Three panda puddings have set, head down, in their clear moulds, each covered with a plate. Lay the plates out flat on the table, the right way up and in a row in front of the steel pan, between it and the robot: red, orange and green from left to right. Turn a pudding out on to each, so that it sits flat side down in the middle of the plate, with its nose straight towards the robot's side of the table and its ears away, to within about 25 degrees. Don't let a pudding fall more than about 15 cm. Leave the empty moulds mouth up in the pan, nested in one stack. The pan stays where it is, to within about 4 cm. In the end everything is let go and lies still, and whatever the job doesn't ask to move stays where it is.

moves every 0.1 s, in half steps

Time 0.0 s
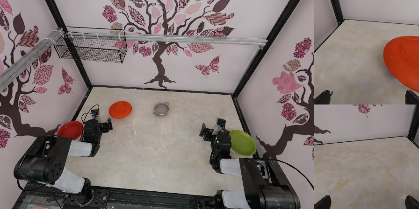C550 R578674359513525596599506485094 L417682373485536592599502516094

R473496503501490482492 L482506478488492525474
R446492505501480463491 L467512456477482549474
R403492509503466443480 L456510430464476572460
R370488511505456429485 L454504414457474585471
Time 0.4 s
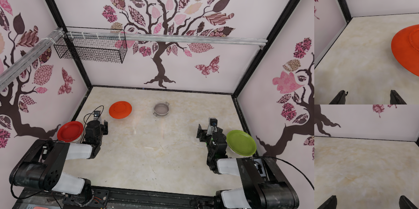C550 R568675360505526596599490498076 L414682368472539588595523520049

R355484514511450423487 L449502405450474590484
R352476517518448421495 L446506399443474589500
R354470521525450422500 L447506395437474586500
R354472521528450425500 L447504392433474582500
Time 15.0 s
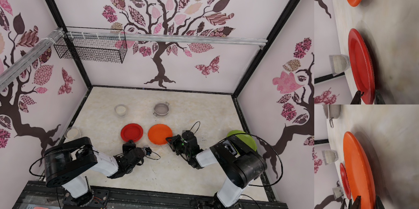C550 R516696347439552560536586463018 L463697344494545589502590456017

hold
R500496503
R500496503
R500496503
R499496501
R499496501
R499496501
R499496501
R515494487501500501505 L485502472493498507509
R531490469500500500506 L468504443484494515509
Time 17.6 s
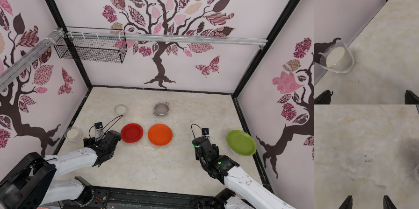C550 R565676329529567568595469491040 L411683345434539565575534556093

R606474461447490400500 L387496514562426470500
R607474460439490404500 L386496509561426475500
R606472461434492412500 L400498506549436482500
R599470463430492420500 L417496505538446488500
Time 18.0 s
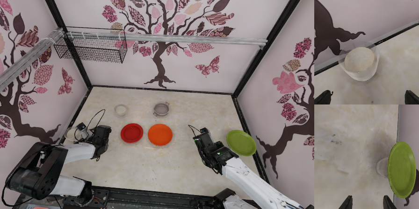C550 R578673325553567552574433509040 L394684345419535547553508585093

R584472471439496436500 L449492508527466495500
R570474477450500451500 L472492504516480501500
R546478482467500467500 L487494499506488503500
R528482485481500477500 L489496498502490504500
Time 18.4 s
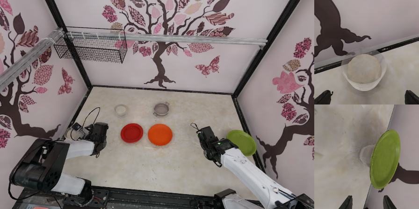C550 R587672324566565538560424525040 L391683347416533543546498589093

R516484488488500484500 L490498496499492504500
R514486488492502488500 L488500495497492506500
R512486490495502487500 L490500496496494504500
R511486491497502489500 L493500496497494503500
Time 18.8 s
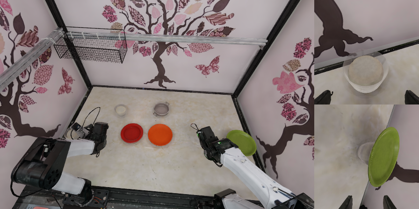C550 R588671323568564536558423528040 L390683347415532541543499590093

R510488492497502492500 L497498497
R506490497 L497500497
R503496497 L498504496
hold
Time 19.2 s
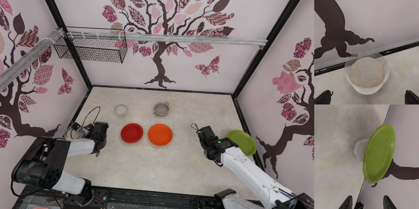C550 R589669322570562535555422529040 L390683347414532540542499591093

hold
hold
hold
R507512522506496503500 L494508513503504500500
R513524545509492502500 L487514526508506500500
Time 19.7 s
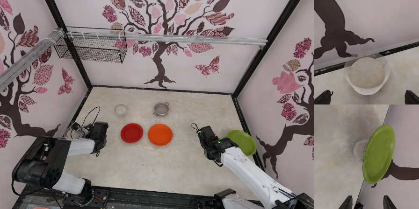C550 R589670323570562536555421528040 L389683347414531540541499591093

R526540551509492502500 L477524531508508500500
R535552551504492501500 L476528532507510498500
R533550544503492503500 L472526534506510497500
R529544540502492504500 L472524534504510498500
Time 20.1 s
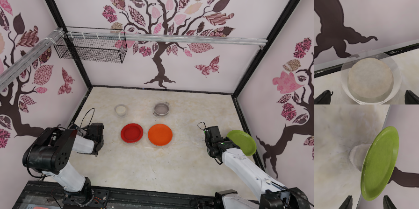C550 R597677327572560534554420527040 L383689348413531538540500592093

R525538529502492504500 L469516534503510497500
R523538519499496504500 L469510531501510499500
R513530512499494504488 L472500528504508498500
R502520513500494506488 L476498527504508498500
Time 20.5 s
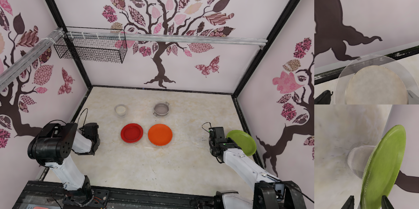C550 R601681329572561533554421528032 L376693349413532536539502592093

R495512512503492506465 L490494526504508498495
R495510509503494506472 L500492524504508498495
R495510506500494506489 L505492524504510498500
R496510504500496506500 L507494520504508498500
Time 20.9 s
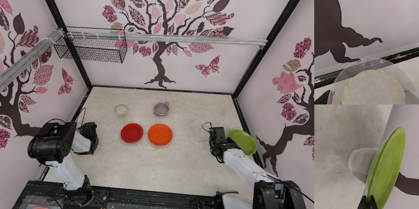C550 R601681330572561534554421528005 L375693350413532537539502592088

R495486493493496505500 L507494520504508498481
R496460483489498503500 L505494518504508498481
R497430492494498503496 L505494515504506498489
R499408507504500501496 L503494511503504500492
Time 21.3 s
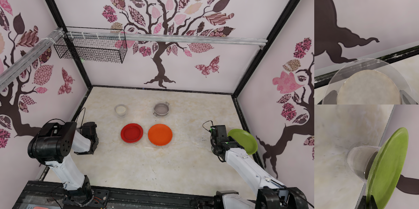C550 R600676329570563534555423530005 L376693352414533539541501591077

R500424508508500500496 L502496507503502500492
R501456501 L501478499494502500493
R503480494 L501464490487500499490
R503486494 L501464487487500499490
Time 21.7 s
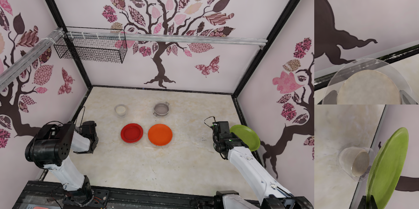C550 R600671330569563535555422529005 L376689352415534540543502590077

R501484499 L500462492494498500490
R503484500 L501476490494498500490
R503482503 L500480492494498500490
R503482503 L500474494500498500490
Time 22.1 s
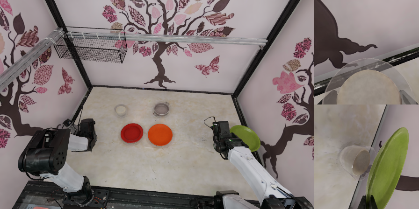C550 R600670330569563535555422530005 L376685352415534539543503590077

R503484503 L499470499504498501490
R501490501 L499474499
L499474499504500501490
L500472500
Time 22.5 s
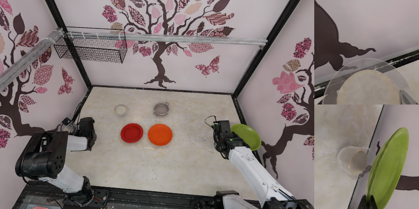C550 R600669330569562536556422529005 L376683353415533540543501590077

L499472499
L499480499
L500486497
L498490496
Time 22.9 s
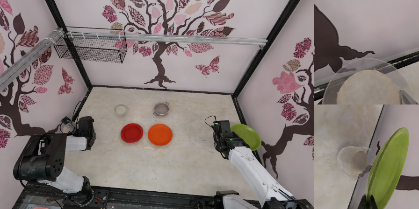C550 R600669330569562536555422529005 L376681353415533541543500590077

L498490496
L498490496
L498490496
L500490497
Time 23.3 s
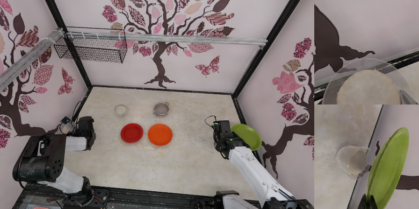C550 R600668330570562536555422528005 L376680353415533541543500590077

L499494499
hold
hold
hold
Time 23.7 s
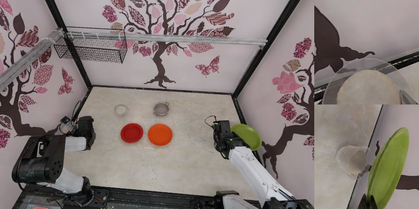C550 R600668330570562536555422528005 L376680353415533541543500590077

R465506511499474501496 L518508484494494492490
R430510520497450500496 L537518469485488481490
R387518526499422501496 L555510466483488477490
R357526526499404501496 L565504467485488475490
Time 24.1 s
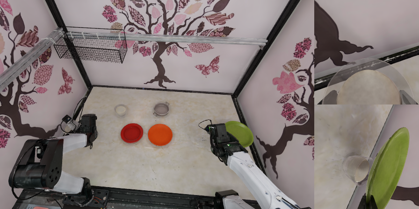C550 R590669332561561551546421540005 L382679353417541539542499591077

R345530527497396503496 L565506462483486477490
R340528527500392503496 L565506459482486475490
R337522527503392503496 L570504459480486474490
R333518526506392505496 L579504458480486471490
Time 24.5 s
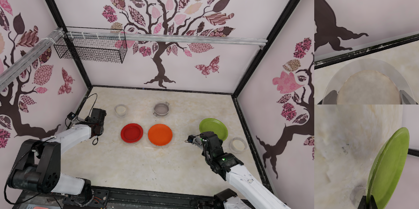C550 R568672335529562573521422558005 L393675353422552536539495592077

R351522529512408505496 L594510459476486464490
R371530531516424509496 L607518457471484460490
R410564524515448508496 L627524456467484453490
R440586515512466508496 L642524457464484448490
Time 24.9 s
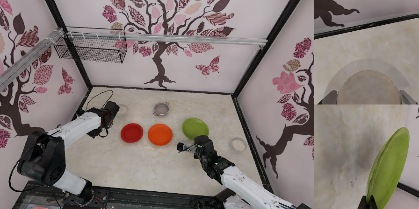C550 R554682338504561579502421561005 L413672355435569532536491593077

R462584506507478507496 L652526458462486446490
R470568503506484508496 L655526458461486445490
R475542504506488508496 L657530456459488447490
R479538497503488506496 L658532458458488448490
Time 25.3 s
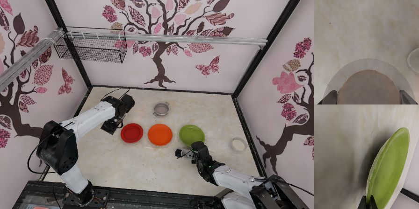C550 R554695337503564577499423564005 L439672356459588525533489594077

R480524495503488506496 L660536459458490448490
R481512494503488506496 L662540462458492448490
R481498497505490507514 L661546460457494450490
R483496495502490507513 L661548460457498450490
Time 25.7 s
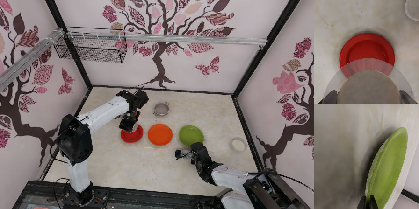C550 R553697337502563577498423563012 L466674357485598514530490595077

R483498492500490506511 L646552468458500442490
R484500491500490506500 L633554476460502434490
R484504491499490504500 L581552482464506429490
R485506489499490504500 L541548488467508426490
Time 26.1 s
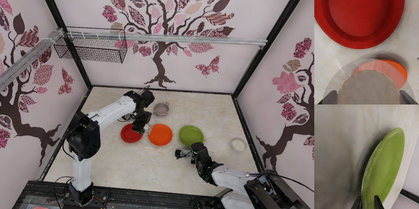C550 R553696337502563578499422563017 L483680355517599500530495595077

R485506489499490504500 L501546487467508435490
R487506491499492504500 L491526486473506438490
R491504492500494503500 L502502486480508439490
R494502497 L506492481482510440490
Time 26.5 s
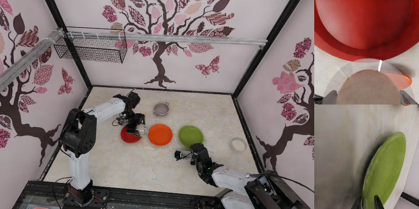C550 R552697336499563578498422563017 L478687356541590489527499596077

L505488480482510440490
L501488482482508443490
L493496480479504451490
R503502497 L491504483478502459490
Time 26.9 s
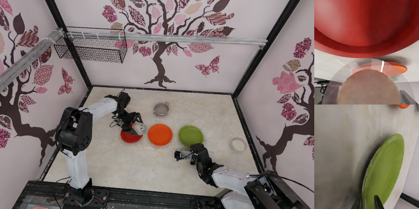C550 R551696336498562578498422562017 L476685358561578486527496596077

R503504497 L498508479480502471490
R501504499 L505514474481504480490
R501502499 L510518468480504487490
L511518470480504490490
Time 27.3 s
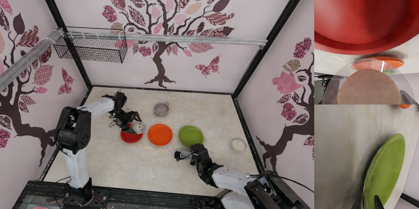C550 R551697336498562578498422562017 L475684358566574485528494596077

L509520470480502492490
L507520471480502492490
L506516473483500495490
L503510479487500496490
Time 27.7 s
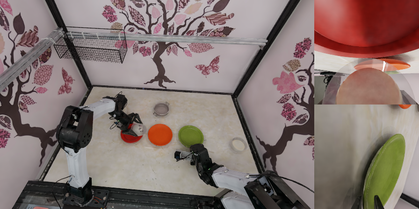C550 R551697336498562578498422562017 L475686356568571480528500596077

L502502489493500499490
L501498496
hold
hold
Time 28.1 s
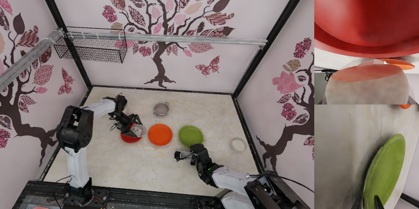C550 R551697336498563578497422562017 L475687355569570478528502596077

hold
hold
hold
hold
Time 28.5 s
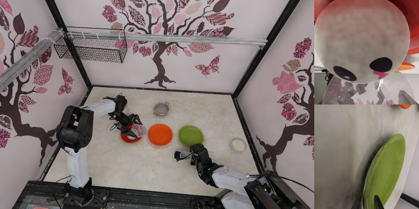C550 R551697336498563578497422562017 L475687355569570478528502596077

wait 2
R514512461484502494510 L489482506507498525490
R525522422470504489510 L478464509514494550490
R520458434473512503514 L480448522533496562490
R514398461478522515509 L488434527551500566490
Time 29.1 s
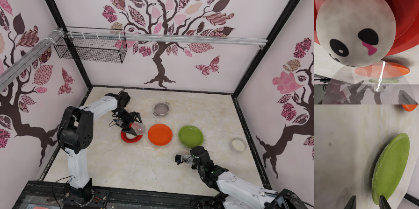C550 R551693330497567574500426567032 L475684357554583483529500596077

R540404485493552529535 L502432554576500556490
R565442491500576535531 L514438580596500547490
R591504480502590537540 L515448593604500543490
R597516486509594538528 L517454597608502542490
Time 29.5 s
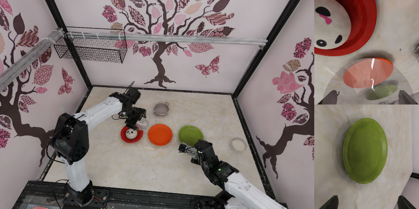C550 R556682330507565575533427560083 L480677362533593514539472588077

R590502496525596541518 L518450595608502539490
R586490503534596542500 L521440595612506537490
R584482509543594545500 L527428595613514536490
R584478512547594543500 L533416595615520534490
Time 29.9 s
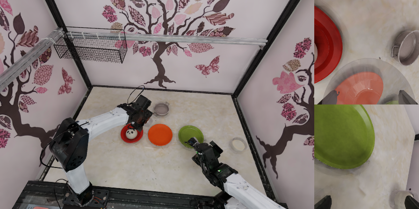C550 R568684329528560575567432530093 L485678369519585549556450566077

R583478510551592542500 L541414592612532535490
R580476511556590540500 L546410586608540536490
R581476509560590538500 L543412583602548539490
R584474509564590537500 L542416582598550544490
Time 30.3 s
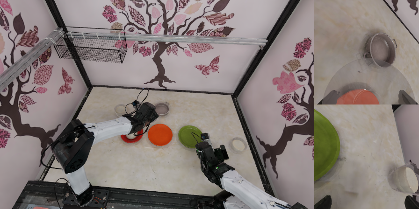C550 R578684331549552570582444485093 L491675377521564574578444526077

R584474506567590534500 L542432576590556547490
R584474503569588531500 L546446569583562549490
R582472502571586527500 L547454562577566549490
R581468506575586522500 L545454560576568548490
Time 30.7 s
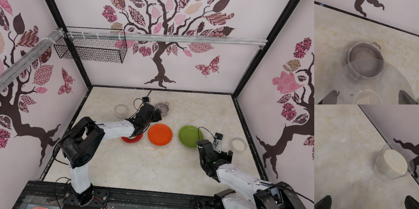C550 R589685330569545558573465441093 L498676385535548581592464482077

R578464509576584518500 L544460565570564545490
R577464511576580512500 L547468567564562542490
R567468507561568507500 L558464585554548530490
R557474506545554501500 L565454600546536518490
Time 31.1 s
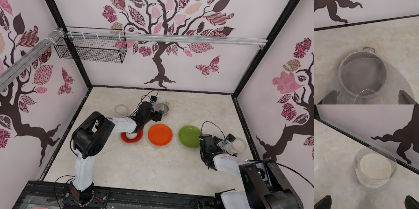C550 R599684332583537541548491412093 L504681395548543576587489452077

R538476503530536497500 L555464588541522505490
R525478496517522494500 L540490566534514498490
R517480494510514492500 L517524537524506498490
R514480494504512493500 L507538525521502495490
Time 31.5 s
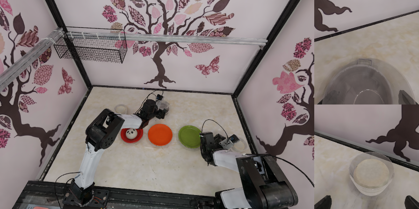C550 R602684332586535537539500408093 L510689402553541574582496444077

R514482494502510491500 L500520521520500493490
R513482495500508492500 L500500521521498492490
R513486495500506492500 L494500516515498495490
R508490497498504496500 L492498512511496497490
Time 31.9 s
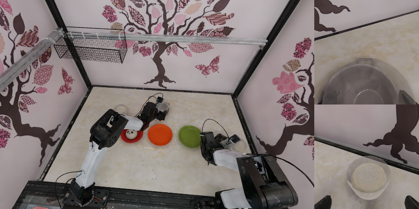C550 R603682332588532535536501407093 L511691403554536576582497442077

R504494498 L491500510508496497490
L489500509507496498490
L489500509507496498490
L489500509507496498490
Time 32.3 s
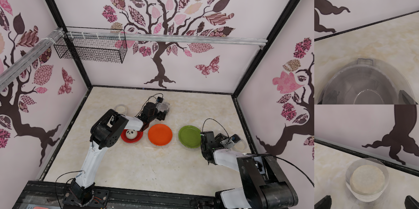C550 R603681332589532534535500406093 L511691404555535576582498442077

L489500509507496498490
L490500508506496500490
L492500503
L493498502
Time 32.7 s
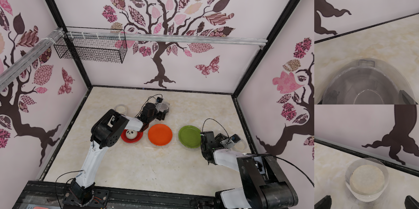C550 R603681332589532534536500407093 L511691404555533577582498442077

L496500502
L496500502
L496500502
hold
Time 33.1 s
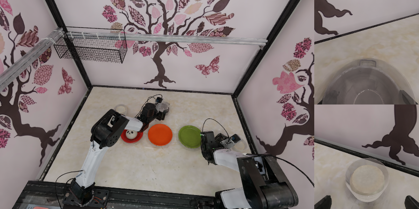C550 R603681332589531534536500407093 L511691404554533577582499443077

hold
hold
hold
R506508514506498500500 L500500500500500500517
R514514529510496501500 L500500500499500499517
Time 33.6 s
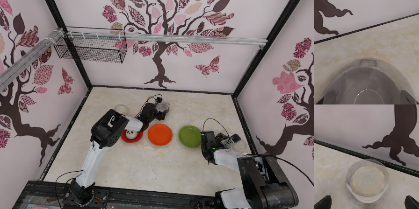C550 R604681333589531534535501406093 L510692404554533578583499444086

R523526532510494501500 L500498500499500499513
R525536529504494501500 L506494500
R528536526503492500500 L496474483
R528534528503492500500 L487456467
